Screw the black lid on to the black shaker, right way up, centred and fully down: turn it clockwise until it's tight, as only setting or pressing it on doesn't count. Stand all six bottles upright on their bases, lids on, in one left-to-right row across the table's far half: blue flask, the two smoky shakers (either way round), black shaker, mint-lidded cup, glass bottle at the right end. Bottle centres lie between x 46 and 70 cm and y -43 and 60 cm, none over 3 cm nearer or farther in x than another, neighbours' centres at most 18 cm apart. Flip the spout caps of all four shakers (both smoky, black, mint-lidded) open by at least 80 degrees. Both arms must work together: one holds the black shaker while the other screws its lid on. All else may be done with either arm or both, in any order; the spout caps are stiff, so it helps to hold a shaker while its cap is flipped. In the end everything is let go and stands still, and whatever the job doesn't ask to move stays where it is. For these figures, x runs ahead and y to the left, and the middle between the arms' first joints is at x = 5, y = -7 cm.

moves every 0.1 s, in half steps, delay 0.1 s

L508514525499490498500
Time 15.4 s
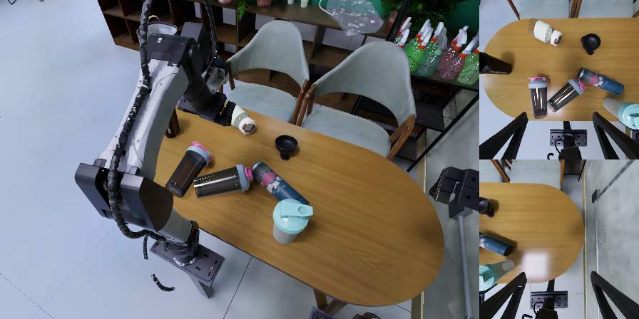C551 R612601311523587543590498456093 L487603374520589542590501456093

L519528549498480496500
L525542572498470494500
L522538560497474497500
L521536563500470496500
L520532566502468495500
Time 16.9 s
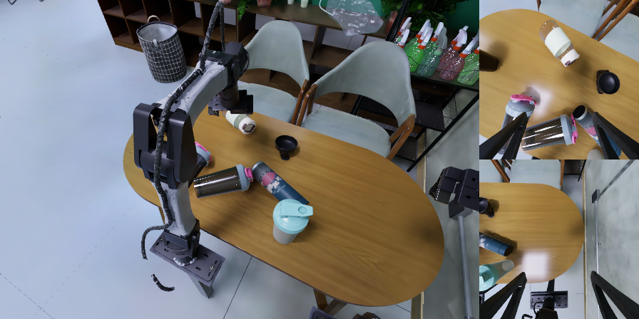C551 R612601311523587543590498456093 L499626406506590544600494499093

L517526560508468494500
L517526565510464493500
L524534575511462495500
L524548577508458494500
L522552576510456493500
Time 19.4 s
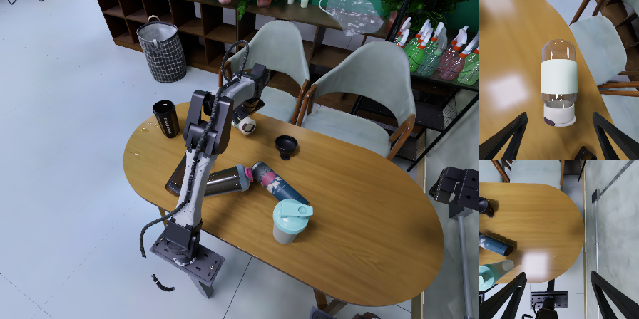C551 R612601311523587543590498456093 L507653438485585551578479559093

L497506497
L497504497
hold
hold
hold
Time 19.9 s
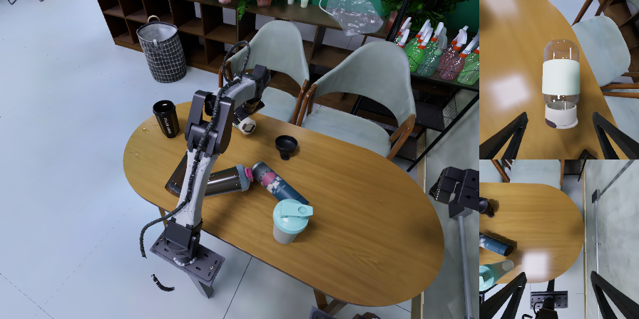C551 R612601311523587543590498456093 L506654438483585550578481560093

hold
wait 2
L498524516
L495550533
L494554535
L493554534
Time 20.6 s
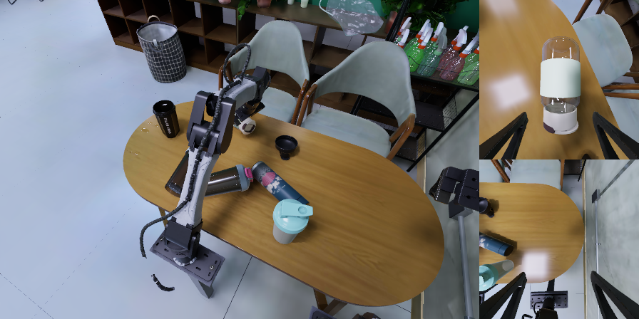C551 R612601311523587543590498455093 L507658439482585549578482560093

L487538536
L491522539507502497500
L494518535507504497500
L495514528506504498500
L496510521503504497500
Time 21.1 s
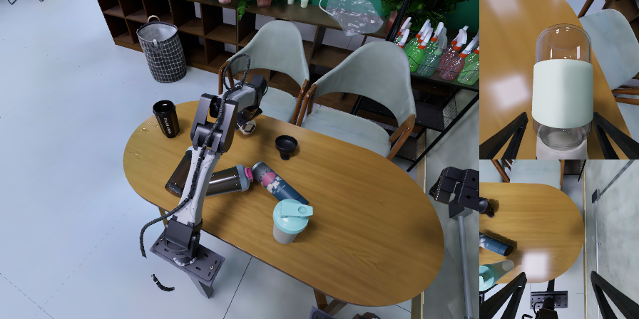C551 R612601311523587543590498455093 L506667444481585549577482561093

L495506519
L495504518
L496504515
L496504511
L498502510501504497461
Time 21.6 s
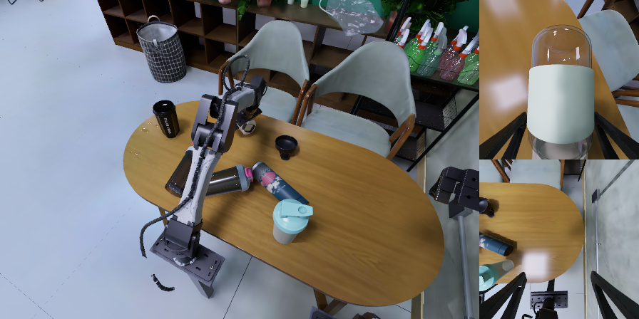C551 R612601311523587543590498455093 L505668445481585549577482561093

L498502510501504497461
L497502508501504497475
L497502508501504497475
L497502508501504497475
L498486505
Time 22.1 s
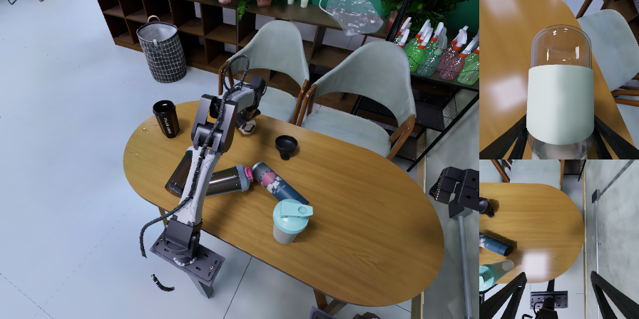C551 R612601311523587543590498455093 L505668446482585550578481560080

L499470503
L500442500
L501414502
L500418504
L498432505509498501490
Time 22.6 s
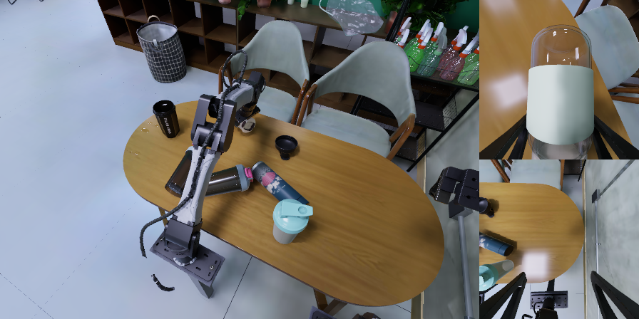C551 R612601311523587543590498455093 L505664446484586548579482559080

L496458500505498502490
L495466498
L496464502507498501490
L498460505509498501490
L499460507511498500490
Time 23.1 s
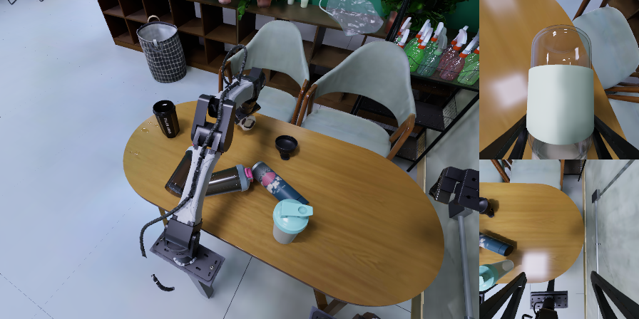C551 R612601311523587543590498455093 L505662445484587547579483559080

L499462507511498500490
L499462507511498500490
L499462507509498501490
L499466507509498501490
L501476506506498499490
L502488504
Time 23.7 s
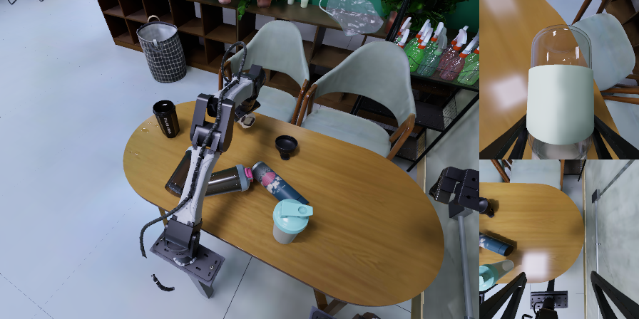C551 R612601311523587543590498455093 L505658446483585549579482559080

L503496503
L505500502
L505500502
L503500503
hold
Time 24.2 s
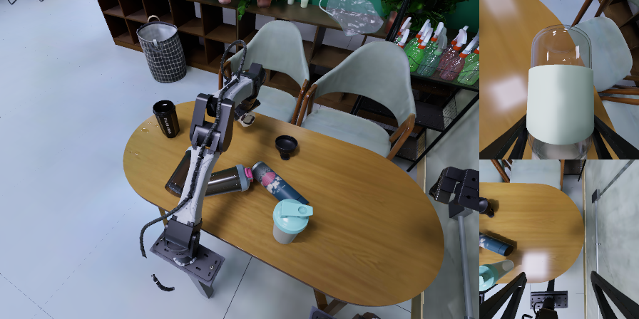C551 R612601311523587543590498455093 L505657446483585550578481559080

L500504500
L501508497
L501510497
L499510498
L499510498
L514484481488502488490
L528458464478504475490
L545446443473506468490
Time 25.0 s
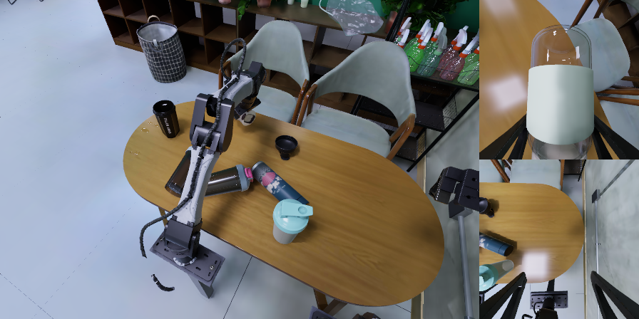C551 R612601311523587543590498455093 L505654446485585550578479560080

L554460429471506469490
L556490408462508473490
L543502418465506480490
L555482420473508477490
L559470420477506477490
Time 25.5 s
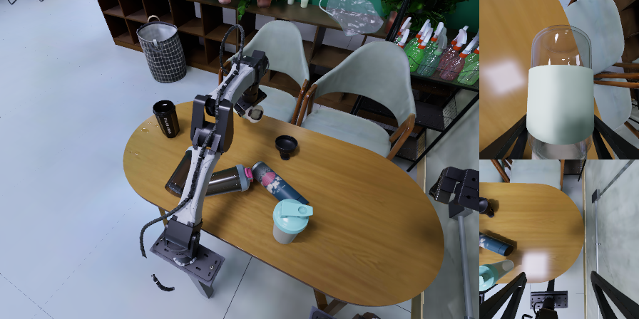C551 R612601311523587543590498455093 L512647438498592539575475561080

L562464412476506475490
L550470424480506478490
L551474421478506479490
L551484417476506480490
L558490407472506480490
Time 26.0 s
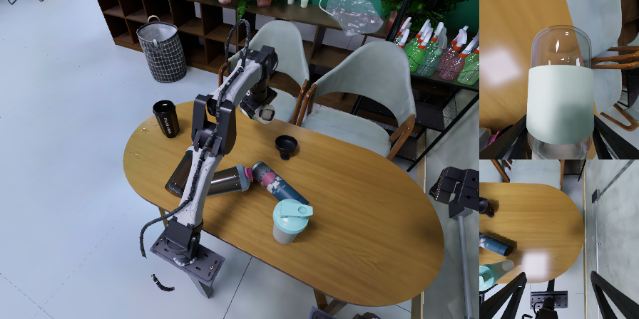C551 R612601311523587543590498455093 L522640428510594533574471561080

L549496418473506483490
L553492416473506483490
L553492412472506481490
L556490404470506480490
L547490417473506483490
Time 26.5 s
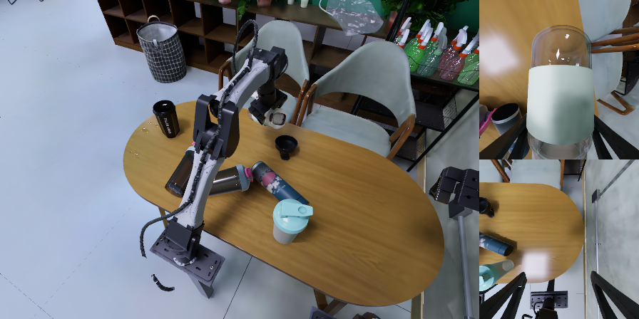C551 R612601311523587543590498455093 L531638417519595524573470562080

L550490415473506483490
L551494411469506485490
L555494400467506484490
L545496413469506485490
L548496410469508485490
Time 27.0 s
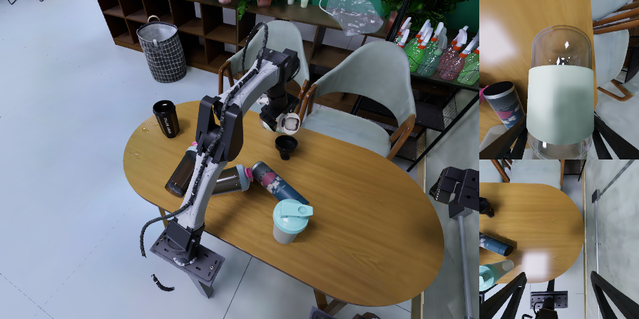C551 R612601311523587543590498455093 L541636405526595514572471563080

L547494408467506484490
L554496398465508485490
L543498412466506486490
L547498406464508487490
L548500403461506486490
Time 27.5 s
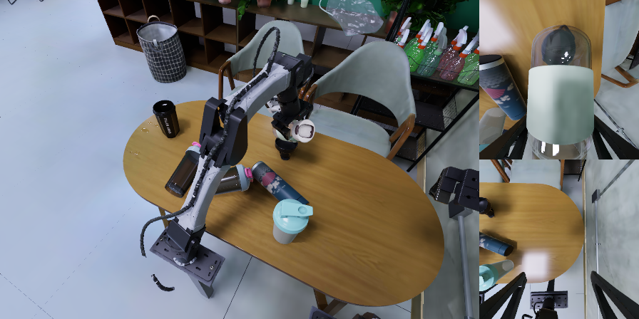C551 R612601311523587543590498455093 L551635394533594504572472563080

L553500395459508485490
L542500410464506487490
L546502404461508486490
L548500403460506487490
L554500398456508484490
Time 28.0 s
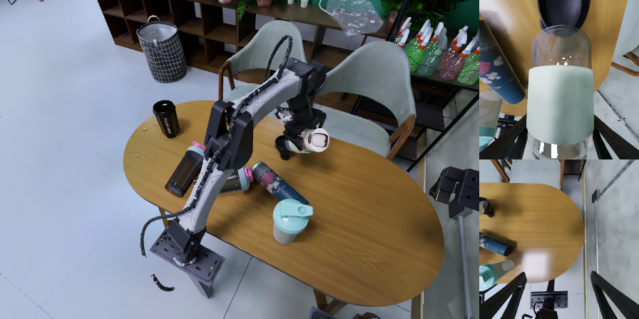C551 R612601311523587543590498455093 L559635383538592493573475564080

L544498411461508486490
L547506408457508486490
L549512407453508488490
L556518397448508485490
L543518414454508489490
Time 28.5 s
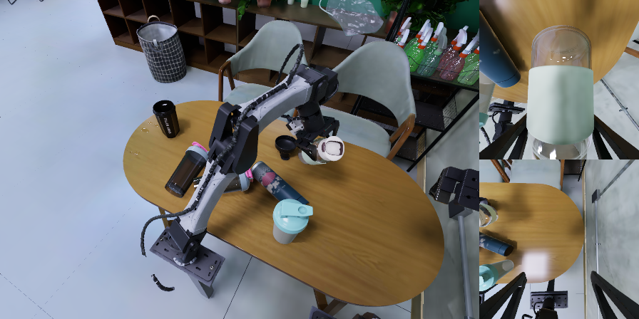C551 R612601311523587543590498455093 L568635371544587479573479565080

L546528410448508490490
L549532411442508488490
L548538414443508490490
L547552412437508490490
L549556407430510489490
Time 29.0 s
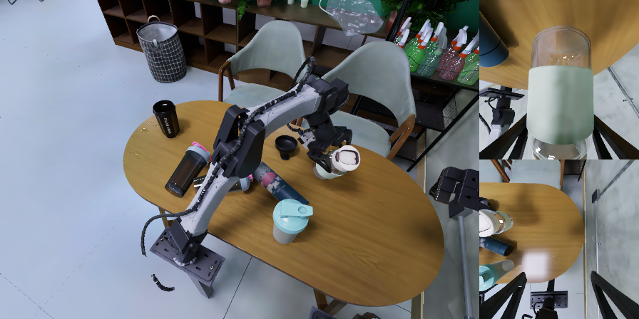C551 R612601311523587543590498455093 L577636360550579464574483565080

L540556417428508485490
L533554431428506485490
L521552447438504488490
L514550457447504488490
L508538464457504490490
